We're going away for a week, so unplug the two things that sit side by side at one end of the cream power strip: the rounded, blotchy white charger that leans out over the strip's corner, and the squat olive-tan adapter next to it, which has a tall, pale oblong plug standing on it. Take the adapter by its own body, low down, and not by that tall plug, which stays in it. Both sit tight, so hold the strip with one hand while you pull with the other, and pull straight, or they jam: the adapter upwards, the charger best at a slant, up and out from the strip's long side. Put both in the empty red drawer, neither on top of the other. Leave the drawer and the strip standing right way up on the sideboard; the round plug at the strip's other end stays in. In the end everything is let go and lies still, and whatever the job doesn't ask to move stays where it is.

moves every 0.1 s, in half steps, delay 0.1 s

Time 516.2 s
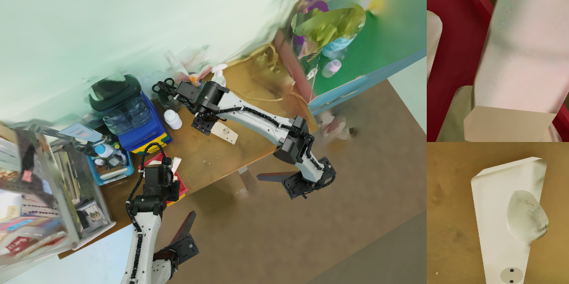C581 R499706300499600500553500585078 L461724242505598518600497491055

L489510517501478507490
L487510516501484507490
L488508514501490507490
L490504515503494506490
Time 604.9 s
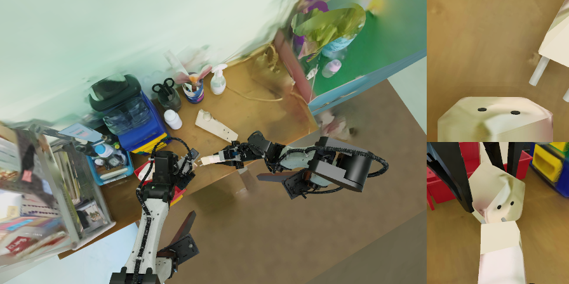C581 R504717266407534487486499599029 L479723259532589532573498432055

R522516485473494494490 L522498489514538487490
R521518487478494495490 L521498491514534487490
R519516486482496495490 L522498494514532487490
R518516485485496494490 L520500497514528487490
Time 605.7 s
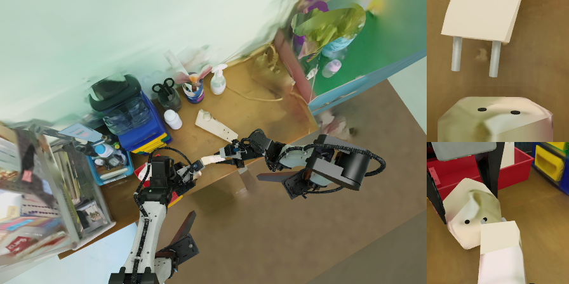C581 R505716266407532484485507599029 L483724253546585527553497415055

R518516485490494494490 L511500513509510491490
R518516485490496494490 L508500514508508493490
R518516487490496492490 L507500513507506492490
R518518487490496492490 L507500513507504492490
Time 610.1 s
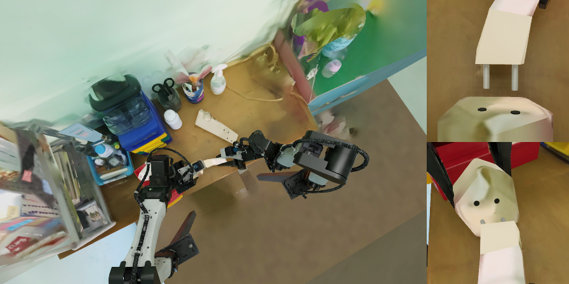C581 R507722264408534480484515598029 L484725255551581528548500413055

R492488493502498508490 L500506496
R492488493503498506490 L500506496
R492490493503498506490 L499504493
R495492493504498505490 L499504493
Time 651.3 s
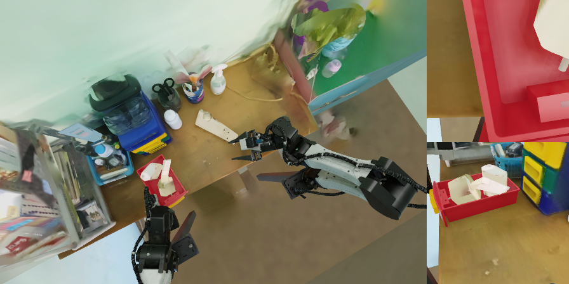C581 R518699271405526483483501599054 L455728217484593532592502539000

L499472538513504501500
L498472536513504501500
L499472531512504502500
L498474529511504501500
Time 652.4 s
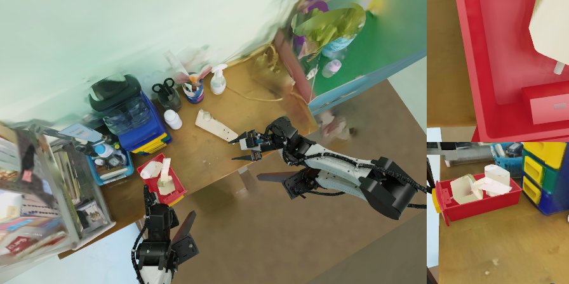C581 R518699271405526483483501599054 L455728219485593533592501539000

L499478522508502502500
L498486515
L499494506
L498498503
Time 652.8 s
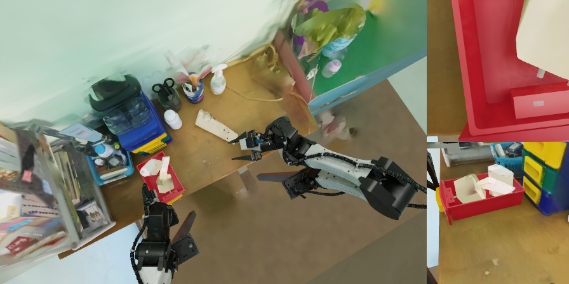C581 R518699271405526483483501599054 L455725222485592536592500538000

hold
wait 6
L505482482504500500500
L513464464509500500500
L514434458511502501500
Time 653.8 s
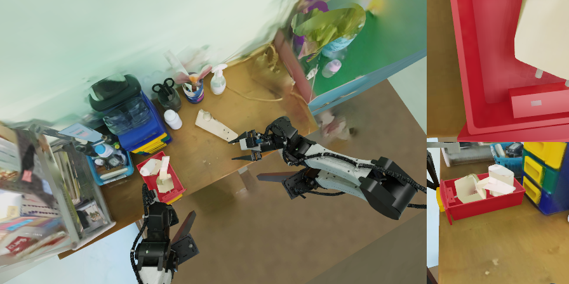C581 R518699271405526483483501599054 L455723222485591539593499537000

L509418450504502505500
L498420453496500507500
L491428458491502509500
L484442471491504511540
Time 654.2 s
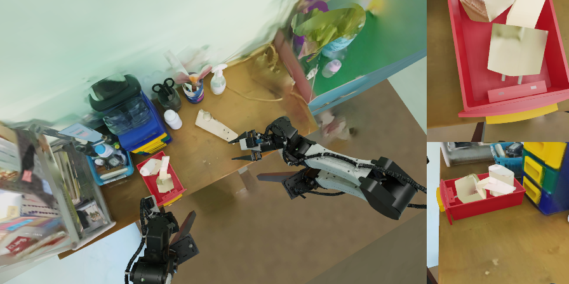C581 R518699271405526483483501599054 L458706223487583554594494532000

L481450485498506512540
L480466498499508513540
L478474506499508513531
L484482512500510512523
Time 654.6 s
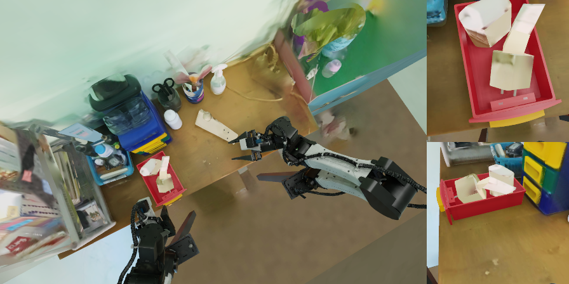C581 R518699271405526483483501599054 L456694224485579559595496529054

L490482517501512510508
L498490512502510505500
L502494508502508501500
L505500503501506498500
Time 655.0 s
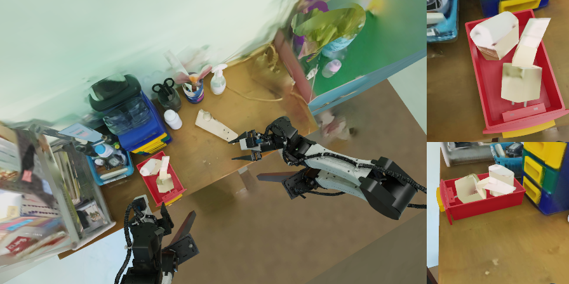C581 R518699271405526483483501599054 L454691227482577561596501527069

L506502501
L507504499
L507504499
L507504499
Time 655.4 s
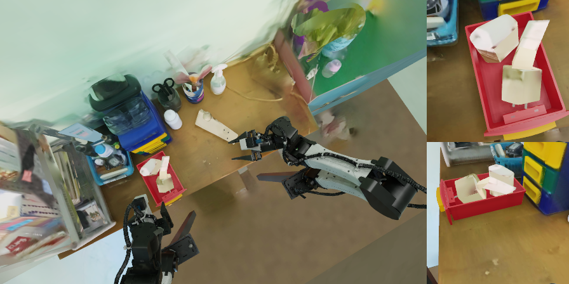C581 R518699271405526483483501599054 L454691227482577561597502526069

L507504499
L507504499
L506504497
L506504497
L505504498
L504504497
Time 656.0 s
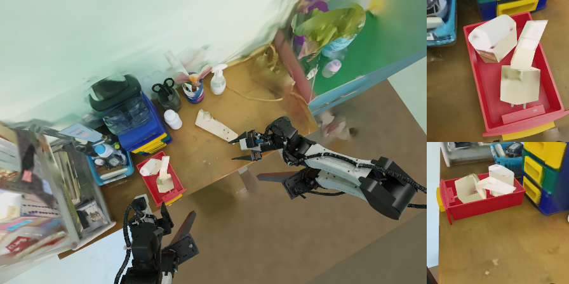C581 R518699271405526483483501599054 L454691227483577561597501525069

L504504497
L504504497
L504504497
L504504497
L504504497
L504504497
L504504497
L504504497
L504504497
L501504498
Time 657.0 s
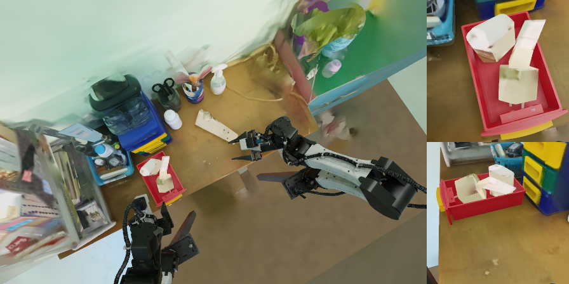C581 R518699271405526483483501599054 L454691227484577562597500525069

L501504498
L501504498
L501504498
L501504498
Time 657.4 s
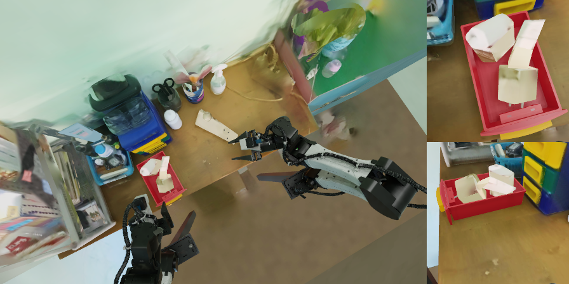C581 R518699271405526483483501599054 L454691227484577562597500525069

L501504498
L501504498
L501504498
hold
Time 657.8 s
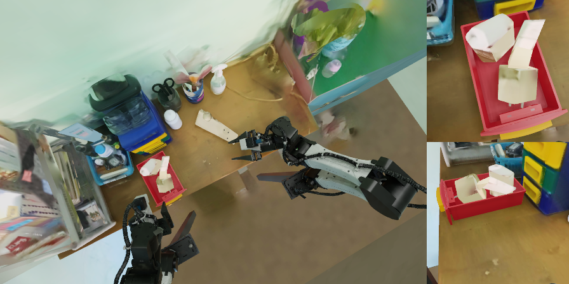C581 R518699271405526483483501599054 L454691227484577562597500525069

L501504498
L501504498
L501504498
L501504498
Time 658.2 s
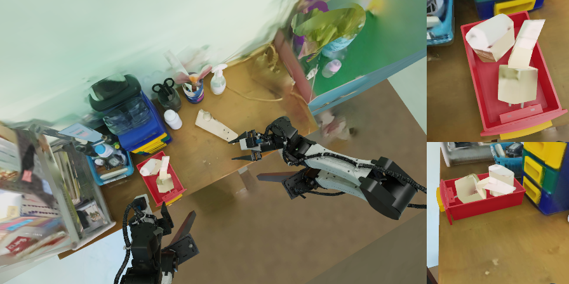C581 R518699271405526483483501599054 L454691227484577562597500525069

L499504497
L499504497
L499504497
L501504498
L501504498
L501504498
L499504497
L499504497
L499504497
done
